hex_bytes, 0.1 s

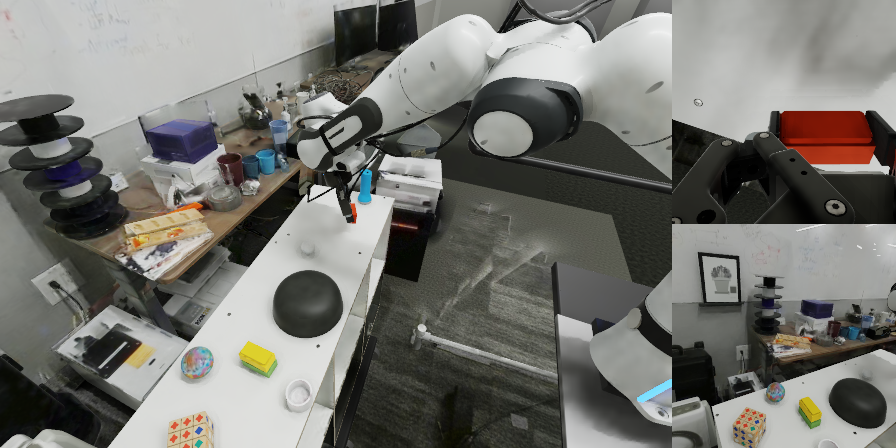R 39 581 755, 26 96 -5, -4 7 100, 64. Camera 633, 0 63 77, 100 0 0

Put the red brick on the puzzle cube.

8577637CF84383D797735
